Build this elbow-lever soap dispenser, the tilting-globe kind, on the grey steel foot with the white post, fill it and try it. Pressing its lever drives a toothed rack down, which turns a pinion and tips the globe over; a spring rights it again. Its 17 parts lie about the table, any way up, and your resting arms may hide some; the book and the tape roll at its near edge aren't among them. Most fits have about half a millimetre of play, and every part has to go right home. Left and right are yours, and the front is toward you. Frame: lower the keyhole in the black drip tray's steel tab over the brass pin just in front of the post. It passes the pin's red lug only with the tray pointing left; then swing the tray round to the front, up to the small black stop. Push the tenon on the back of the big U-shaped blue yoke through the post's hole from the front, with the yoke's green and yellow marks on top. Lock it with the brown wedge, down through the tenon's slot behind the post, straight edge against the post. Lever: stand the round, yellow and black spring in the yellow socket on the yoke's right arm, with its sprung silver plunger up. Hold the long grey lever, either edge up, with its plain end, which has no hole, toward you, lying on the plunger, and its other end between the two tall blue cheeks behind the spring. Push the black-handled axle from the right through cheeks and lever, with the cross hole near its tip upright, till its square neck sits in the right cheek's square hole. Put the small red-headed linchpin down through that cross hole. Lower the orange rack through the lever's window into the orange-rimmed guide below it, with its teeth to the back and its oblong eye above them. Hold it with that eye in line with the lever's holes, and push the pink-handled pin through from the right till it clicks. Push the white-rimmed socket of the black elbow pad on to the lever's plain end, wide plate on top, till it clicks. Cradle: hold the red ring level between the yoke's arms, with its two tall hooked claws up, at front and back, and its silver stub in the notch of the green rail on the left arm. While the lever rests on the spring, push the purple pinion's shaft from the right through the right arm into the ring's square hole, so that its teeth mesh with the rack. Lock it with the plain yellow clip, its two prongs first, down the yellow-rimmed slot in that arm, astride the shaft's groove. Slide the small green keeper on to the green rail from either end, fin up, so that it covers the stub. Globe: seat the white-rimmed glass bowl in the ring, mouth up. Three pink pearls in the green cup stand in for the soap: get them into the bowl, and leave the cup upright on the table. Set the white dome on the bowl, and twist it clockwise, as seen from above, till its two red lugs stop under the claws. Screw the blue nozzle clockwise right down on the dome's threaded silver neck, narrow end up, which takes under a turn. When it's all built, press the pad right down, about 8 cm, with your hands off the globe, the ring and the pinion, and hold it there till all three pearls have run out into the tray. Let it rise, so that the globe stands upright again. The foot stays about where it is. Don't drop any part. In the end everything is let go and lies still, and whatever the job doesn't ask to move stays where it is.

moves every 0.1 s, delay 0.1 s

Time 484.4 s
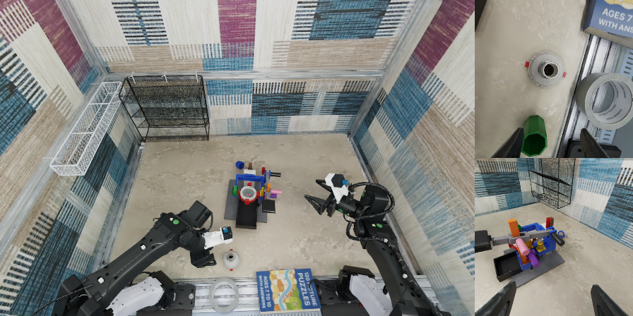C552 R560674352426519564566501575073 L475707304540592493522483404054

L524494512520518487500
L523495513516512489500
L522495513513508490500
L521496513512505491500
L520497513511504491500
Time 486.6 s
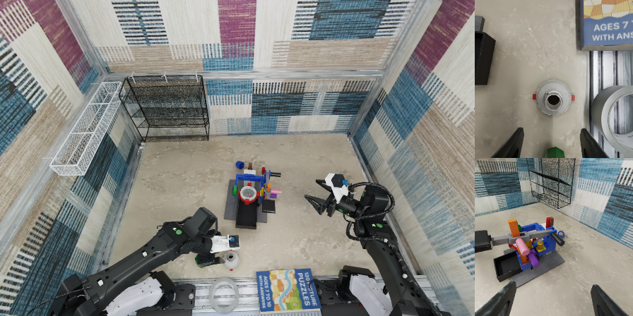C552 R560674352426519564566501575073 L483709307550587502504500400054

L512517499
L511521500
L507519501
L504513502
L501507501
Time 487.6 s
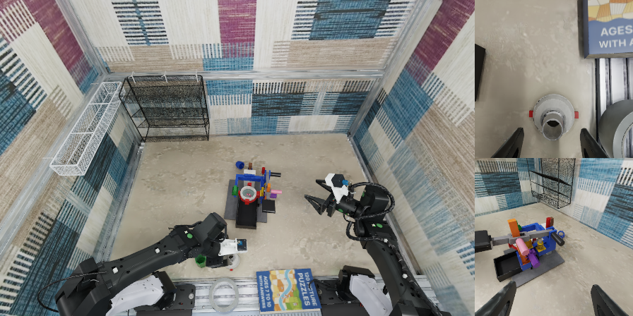C552 R560674352426519564566501575073 L489716307550587503503502400054

L501512499
L502514498
L501514498
L500511498
L498508498
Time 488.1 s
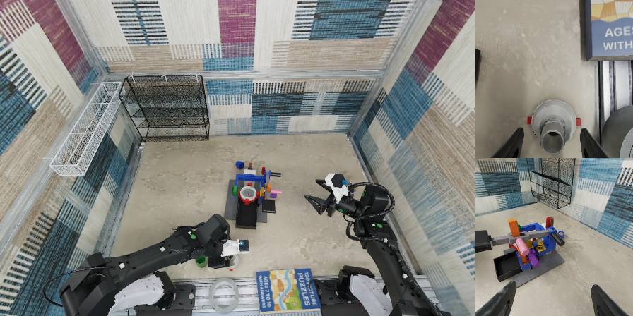C552 R560674352426519564566501575073 L491718307550587503503502400054

L497507498
L496508497
L496508497
L496507497
L498503499
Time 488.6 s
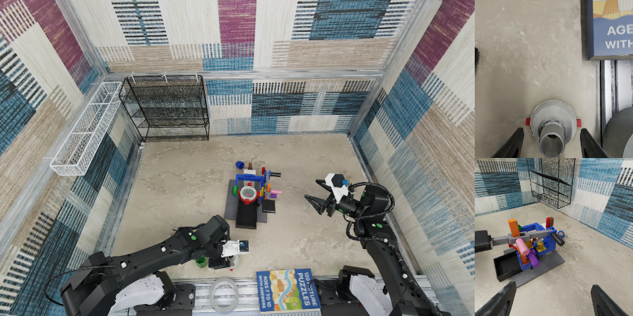C552 R560674352426519564566501575073 L491720307550587503503502400054

hold
hold
hold
L500500500500501500460
L500500500500501500460
L500500500500501500465
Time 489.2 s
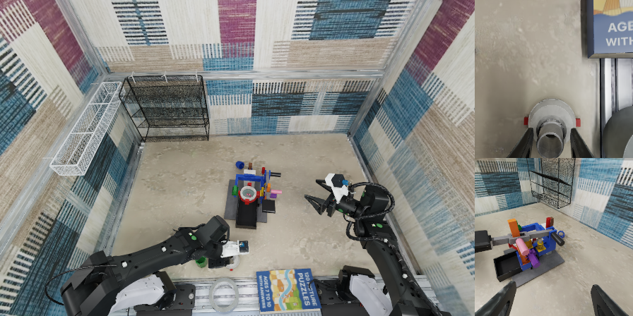C552 R560674352426519564566501575073 L491720307549587503504502400029

L500500499500501500477
L500500499500501500477
L500500499500501500477
hold
hold
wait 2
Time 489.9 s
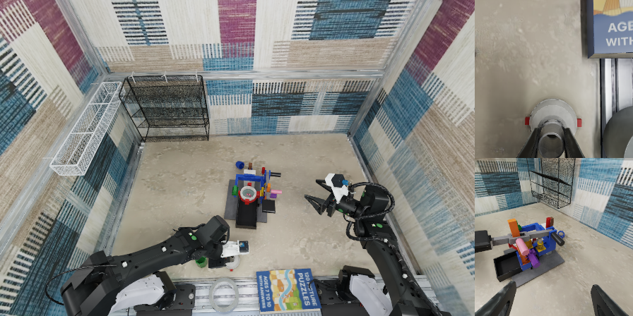C552 R560674352426519564566501575073 L491720307549587503503502400023

L500492500
L501484500
L501476501
L503468502
L506453509501497498490
L507444512501496498490
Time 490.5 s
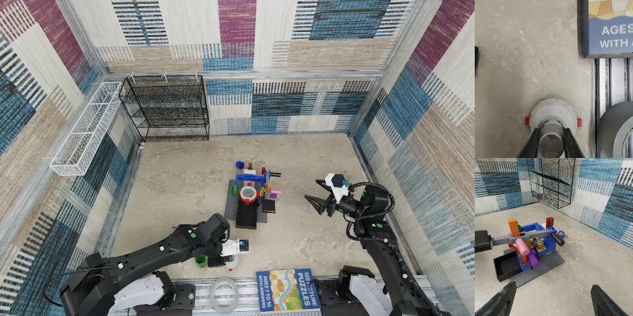C552 R560674352426519564566501575073 L490716307548588502503501400023

L505433517501493499490
L502429520500491499490
L496429522499488501490
L493432522498486502490
L494438526497485503490
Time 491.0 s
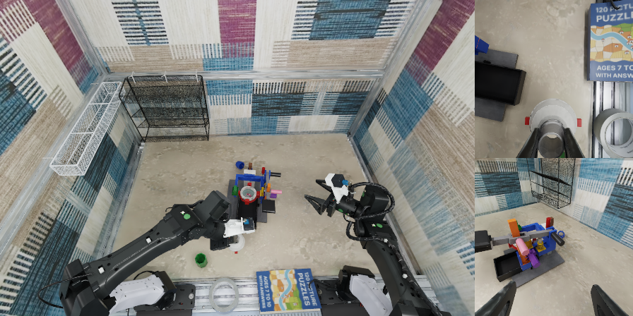C552 R560674352426519564566501575073 L495686316552585509511504401023

L495441531497484503490
L499457536498485503490
L503471537498487503490
L505481536498488503490
L503487527499491502490
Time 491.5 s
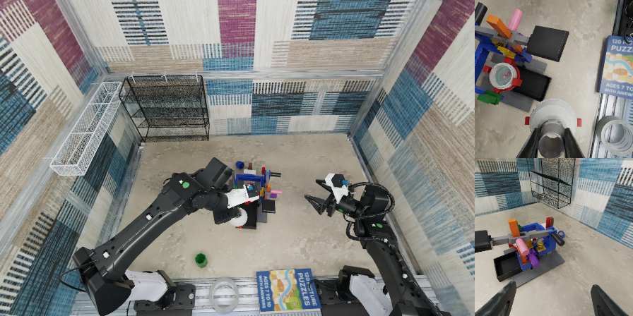C552 R560674352426519564566501575073 L497670329549586515524503403023

L505489530501491500490
L507491534502491499490
L512492543502490499490
L510493534502492499490
L510496535503492498490
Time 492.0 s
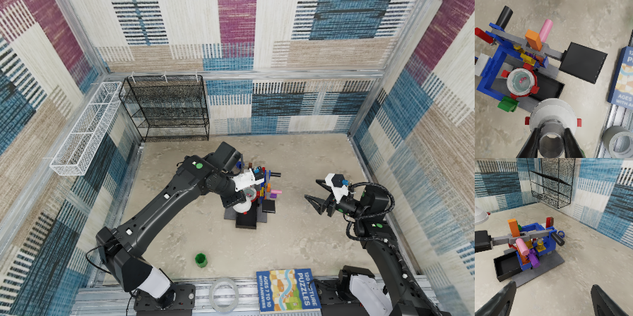C552 R560674352426519564566501575073 L501670341545588516532501405023

L510497537504492497490
L513497545505491497490
L514504548505491497490
L513508545505492497490
L510507538505493497490
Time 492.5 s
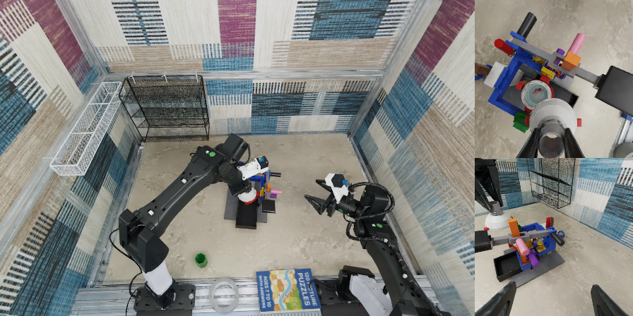C552 R560674352426519564566501575073 L506676353543589518538500408023

L507506530506494496490
L506504523506495496490
L504505518506496496490
L501507513504496498490
L500508511504496498490
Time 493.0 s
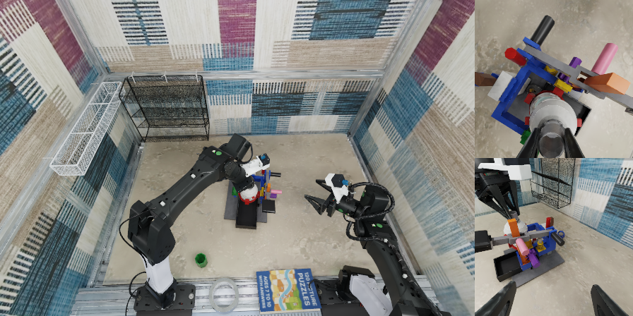C552 R560674352426519564566501575073 L508683360543588521541501409023

L500505510504496498490
L499504509504497498490
L499500509504497498490
L499499509504497497490
L499499508504497498490
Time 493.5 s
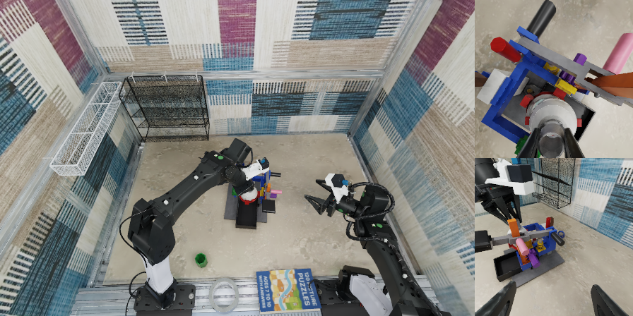C552 R560674352426519564566501575073 L508688361543588521542501409023

L498498507504497498490
L499494507504497498490
L499491507504497498490
L499490507504497498490
L498490507504497498490
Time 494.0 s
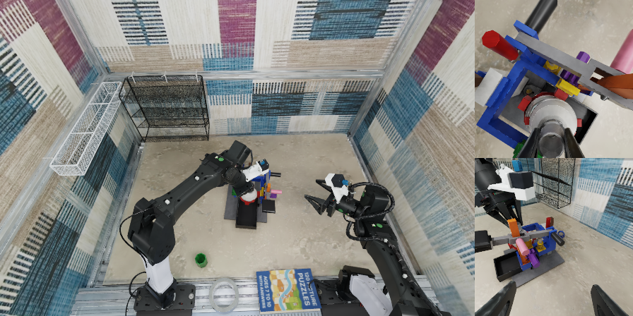C552 R560674352426519564566501575073 L508690361543588521542501409023

L498490507504497498490
L498490506503497498490
L498491504503498498490
L499492501
L499493500
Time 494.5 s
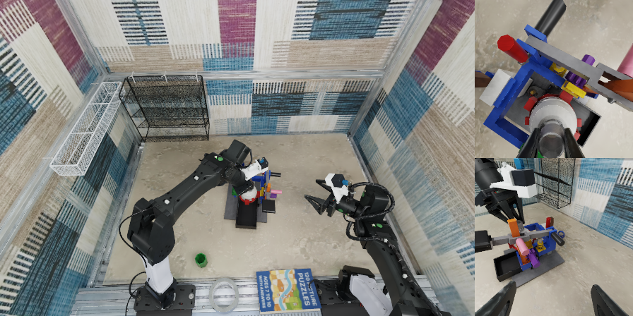C552 R560674352426519564566501575073 L508688363543587524544503410023

L500496499
hold
L500502500
L500502500
L500502500
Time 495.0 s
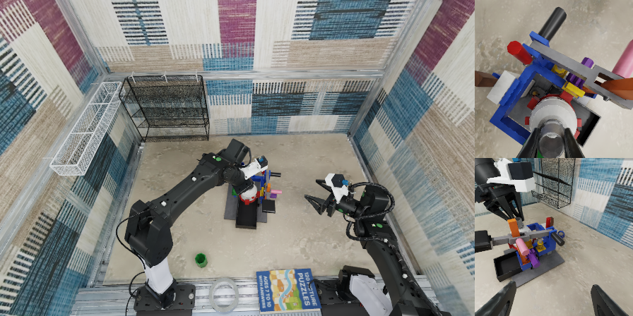C552 R560674352426519564566501575073 L508687363544586526544504410023

L500502500
L500502500
L500502500
L500502500
L500502500
L500502499
L501502499
L501502499
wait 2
L501503500499500502490
L502505500498500503490
L502505500498500503490
L502505500498500503490
L501502501
L502499502
L502498502
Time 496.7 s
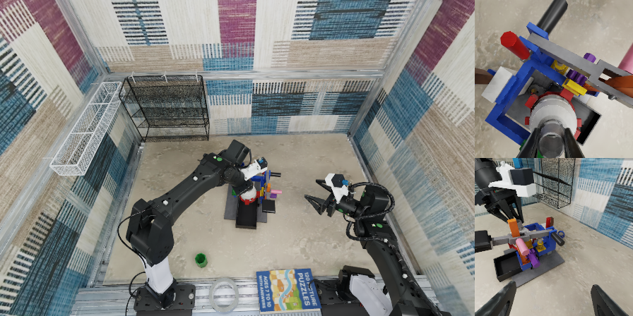C552 R560674352426519564566501575073 L507689362542587524545503411023

L502498502
L502498502
hold
hold
hold
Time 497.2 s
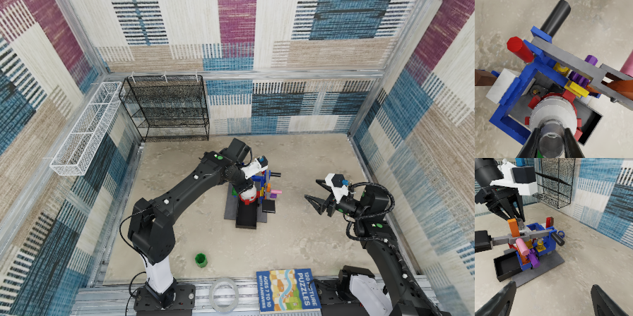C552 R560674352426519564566501575073 L507688363541588524545504411023

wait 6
L500502500
L501504500
L501506499
L502508499
L501510499
L500514499
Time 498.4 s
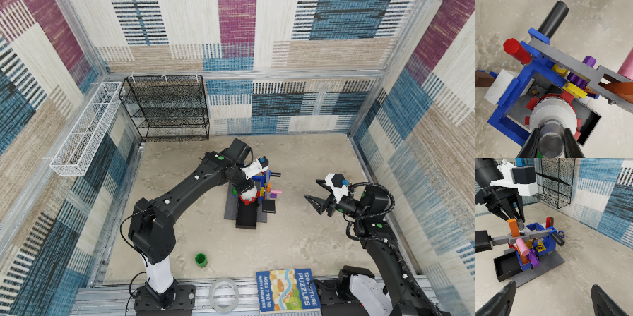C552 R560674352426519564566501575073 L508688363542588524545504411023

L498516499
L498517499
L499513500
L499510500
L500500500
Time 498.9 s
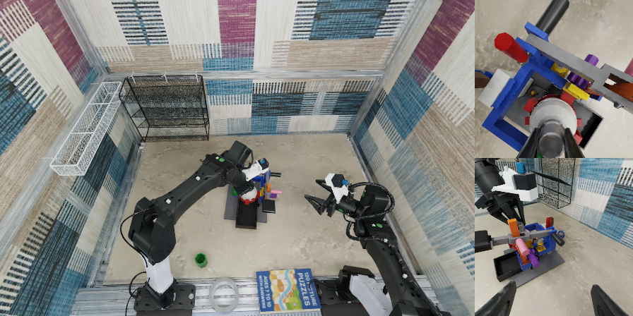C552 R560674352426519564566501575073 L508691363542588524545504411023

hold
hold
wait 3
L497507497498500502490
L495513496497500503490
L493517494496500504490
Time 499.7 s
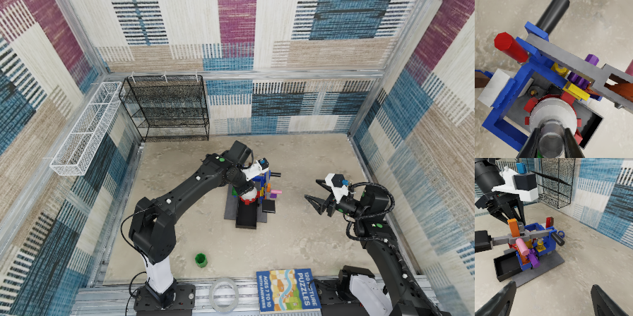C552 R560674352426519564566501575073 L508691363541588524545503411023

L493520493495500504490
L492521492495500505490
L491524491494499505490
L490526490493499506490
L489527490493499506490
L489527490493505506490
L490527490493510506490
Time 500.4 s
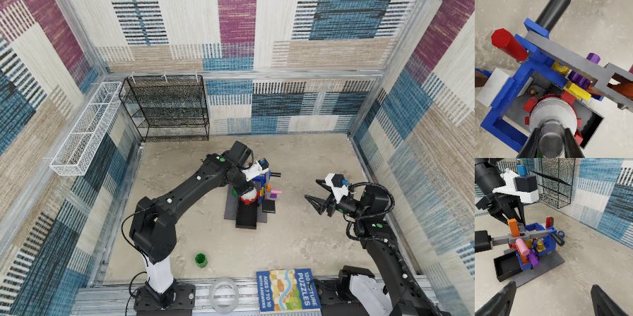C552 R560674352426519564566501575073 L508691363541588524545503411023

L490526490493515506490
L492526489492519506490
L492525489492522506490
L492525488492524506490
L492525488493523505490
